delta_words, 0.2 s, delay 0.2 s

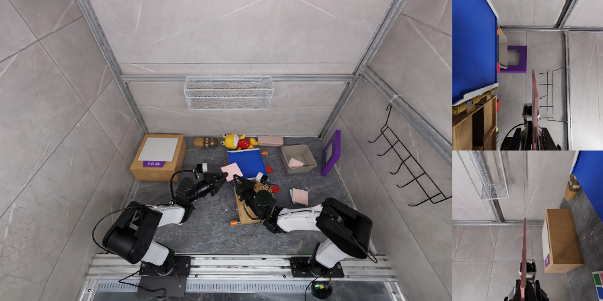R 39 685 427, -53 0 85, 0 100 0, 2. L -7 687 434, 85 0 53, 0 -100 0, 15. Camera 892, 0 76 65, 100 0 0

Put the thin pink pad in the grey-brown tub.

R right 1 near 1 tipaway 0 close 2 L left 4 near 4 tipaway 0 open 25
